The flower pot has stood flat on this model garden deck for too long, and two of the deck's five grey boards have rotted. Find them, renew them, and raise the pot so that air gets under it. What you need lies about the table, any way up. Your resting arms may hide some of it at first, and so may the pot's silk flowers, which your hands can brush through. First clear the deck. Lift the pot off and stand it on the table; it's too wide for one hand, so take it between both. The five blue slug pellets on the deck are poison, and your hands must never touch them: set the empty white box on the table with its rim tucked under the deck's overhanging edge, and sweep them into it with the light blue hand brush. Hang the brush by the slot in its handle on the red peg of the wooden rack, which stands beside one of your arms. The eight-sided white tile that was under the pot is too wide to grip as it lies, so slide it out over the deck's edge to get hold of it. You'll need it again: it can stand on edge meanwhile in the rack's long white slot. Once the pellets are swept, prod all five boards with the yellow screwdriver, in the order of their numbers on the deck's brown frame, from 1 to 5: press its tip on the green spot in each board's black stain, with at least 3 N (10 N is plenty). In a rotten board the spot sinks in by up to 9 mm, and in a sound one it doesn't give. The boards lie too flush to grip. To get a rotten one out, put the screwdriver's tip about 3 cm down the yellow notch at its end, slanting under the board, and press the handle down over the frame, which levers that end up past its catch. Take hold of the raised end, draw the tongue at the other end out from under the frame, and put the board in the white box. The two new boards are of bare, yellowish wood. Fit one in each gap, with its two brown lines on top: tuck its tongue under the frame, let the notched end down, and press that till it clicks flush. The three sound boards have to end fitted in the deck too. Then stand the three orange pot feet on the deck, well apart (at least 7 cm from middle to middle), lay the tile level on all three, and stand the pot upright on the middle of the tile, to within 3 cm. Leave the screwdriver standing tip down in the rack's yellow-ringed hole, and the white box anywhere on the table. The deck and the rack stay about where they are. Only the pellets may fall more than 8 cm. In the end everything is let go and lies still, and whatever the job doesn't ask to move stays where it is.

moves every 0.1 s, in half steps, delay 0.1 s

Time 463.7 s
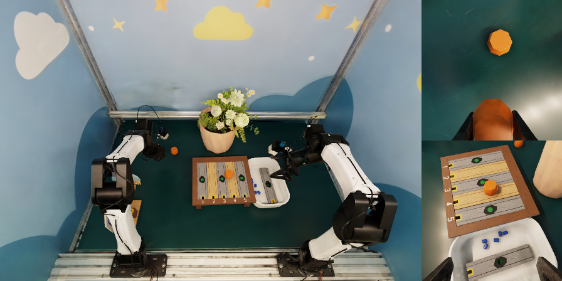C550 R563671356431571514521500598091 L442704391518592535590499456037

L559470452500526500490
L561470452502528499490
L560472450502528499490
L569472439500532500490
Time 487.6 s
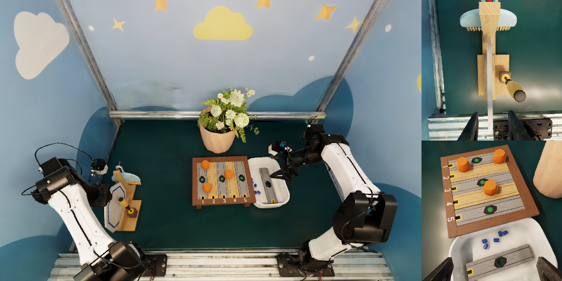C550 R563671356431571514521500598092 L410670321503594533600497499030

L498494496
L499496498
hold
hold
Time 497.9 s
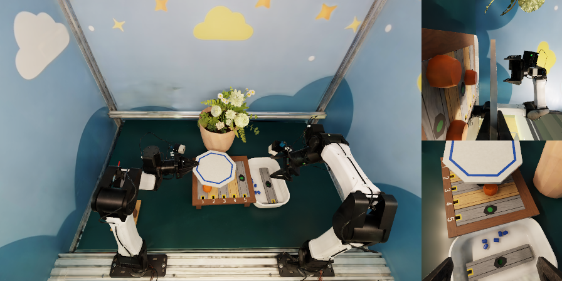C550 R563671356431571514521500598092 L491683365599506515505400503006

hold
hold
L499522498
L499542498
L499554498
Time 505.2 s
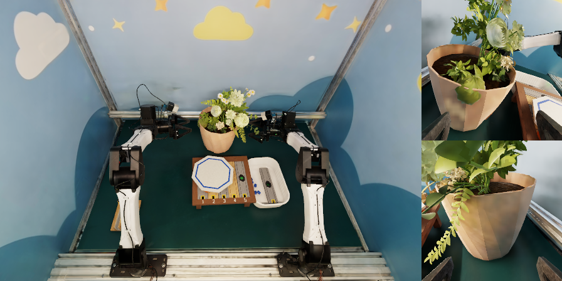C550 R552688424402511518519504598092 L479673414598507516517473405090

R491498504505496502500 L495562536523504507500
R493502503 L497554528520504506500
R495508503 L498548523515502504500
R498510501 L498548519511502504500
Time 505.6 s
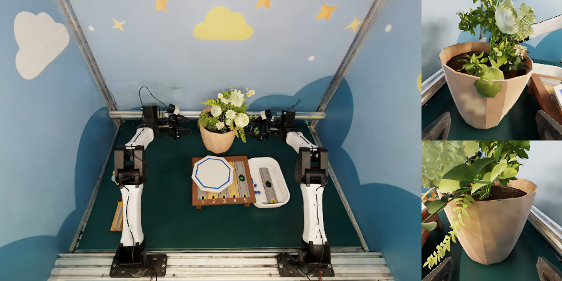C550 R551687424402509517517502599092 L479679420598508515516489402090

R500506500 L497548517508502503500
R501500502 L497544517505502502500
L498544514504502503500
L498544514503502501500
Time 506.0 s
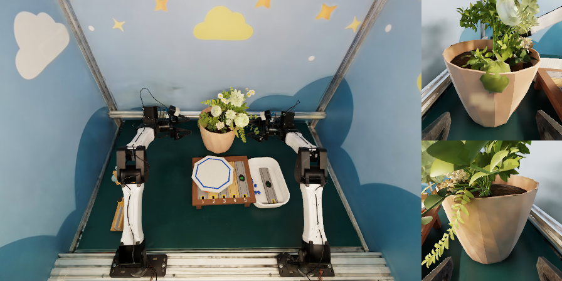C550 R551688424402509517517502599092 L478682423598508515516496401090

L500544513503502501500
L500540509
L499534507
L500528504
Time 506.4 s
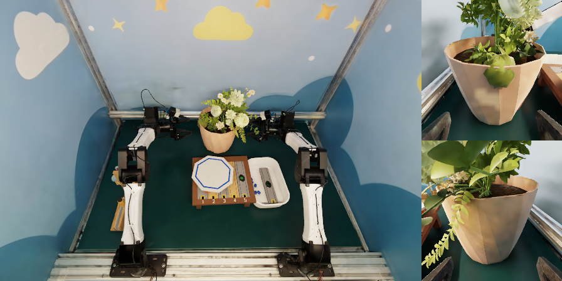C550 R551688424402509517517502599092 L478684424598509515515499401090

L499526503
L499526503
L499526503
L499526503494500501500
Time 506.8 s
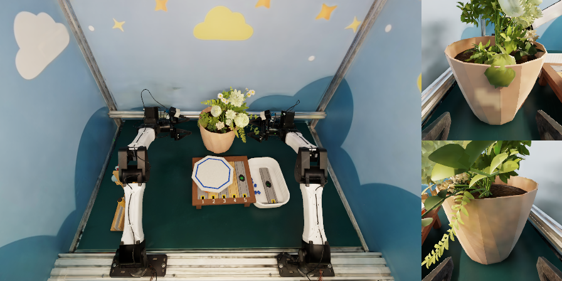C550 R551688424402509517517502599092 L478684424598509515515501401090

L500520500
L501508497
hold
L500496500
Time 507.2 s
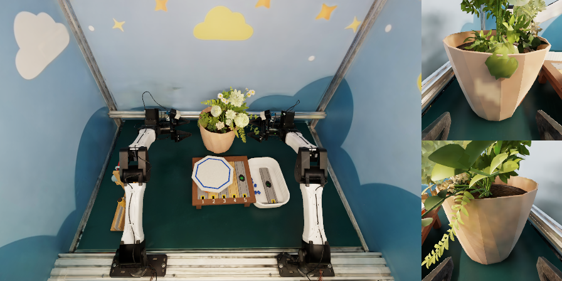C550 R551688424402509517517502599092 L478688424598509515515497401090

L500496500
L500496500
L500494500
L500496500
L500496500
L500496500
L500496500
L500496500
R471500500 L529496502
R440500499 L560496501
R425500500 L571496500
R417502497 L586488500
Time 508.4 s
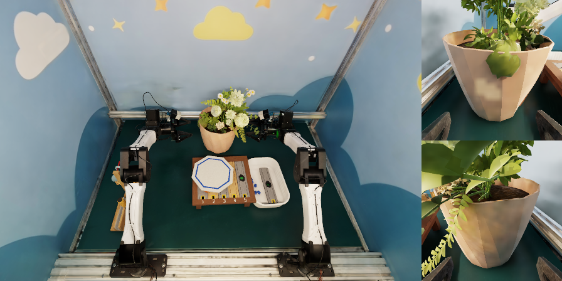C550 R547688424402509516516503599092 L480690425598509515516496401090

R421498501 L585474502
R441498506502506499500 L571470505506496499500
R453500509502508499500 L556474507506494499500
R457504507500508500500 L548476508504494500500
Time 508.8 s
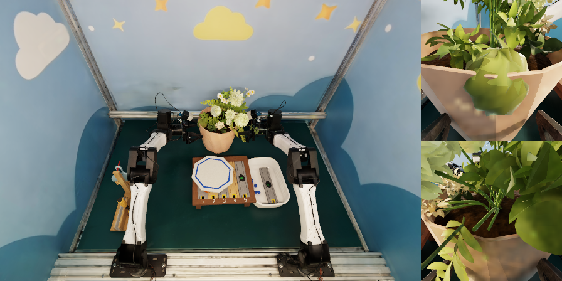C550 R534687424402509515515502599092 L492691424599510513514496401090

R444506502 L559476503
R448506498 L557478495
R449506495 L557478493
R452504492 L555478490506504499500
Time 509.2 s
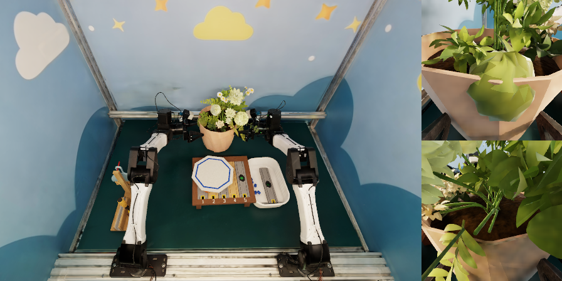C550 R534687426402509518518503598092 L493691426598510518518496402090

R451504490 L554480488506506499500
R451464485 L554440484506506499500
R452424483 L554400479505506497500
R455386479 L553362475505506497500
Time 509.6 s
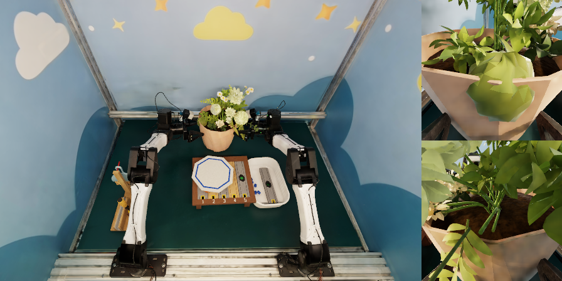C550 R534687426402509519519504598092 L493690427598510519519495402090

R457388478505496497500 L552366474508508498500
R457352474511494499500 L552336469512510497500
R458360471516490501500 L553356467518514496500
R457364469523488502500 L554378464518518496500
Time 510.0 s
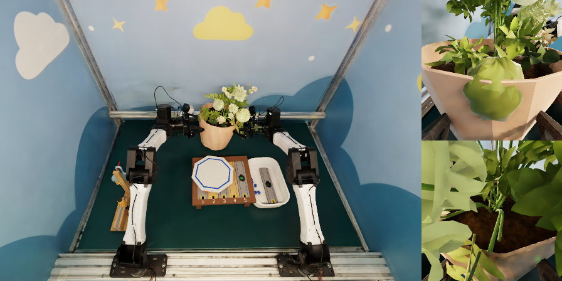C550 R533686427403513521523512597092 L493684428597513523524490403091

R460332466529488504500 L553362458520520495500
R462338467529488504500 L552382456517520494500
R464340466531486505500 L551398454517520494500
R464350466534486506500 L551412454517520494500
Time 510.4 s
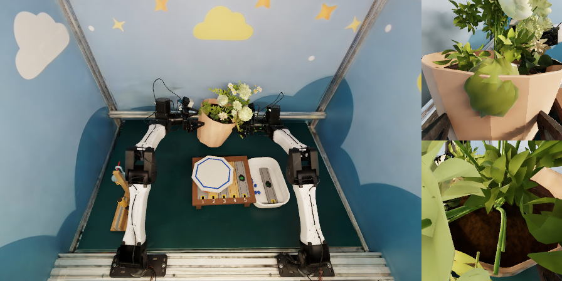C550 R533682427404516521524517596092 L493674429596513524526491404091

R464362466534486506500 L551422454515522495500
R465330463534486506500 L552388451515522495500
R465330463534486506500 L552388451517522494500
R465338463536488505500 L550398452519522493500
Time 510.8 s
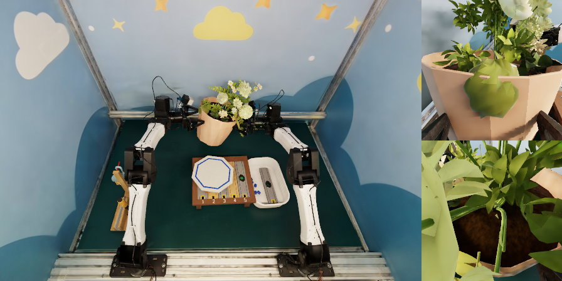C550 R532678427404516521524517596092 L493670429596513525526491404091

R466366461531488505500 L550426452515522495500
R467356453527486505500 L551414443509522496500
R469334444522486505500 L549390435507522497500
R468340446524486504500 L548398438507522497500
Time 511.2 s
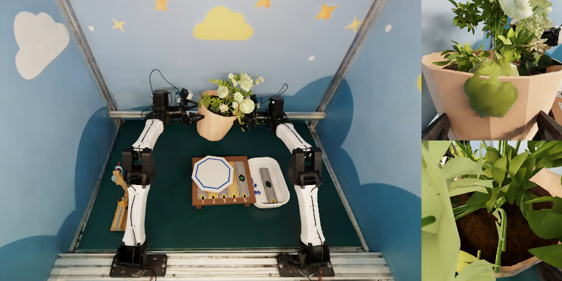C550 R532669427404515522524513596092 L492661428596512525526494404091

R469352448527488505500 L549408440511522495500
R471344428527488505500 L545400417513522494500
R471370432525488506500 L546426423509522496500
R471362414522488505500 L545414406507522497500
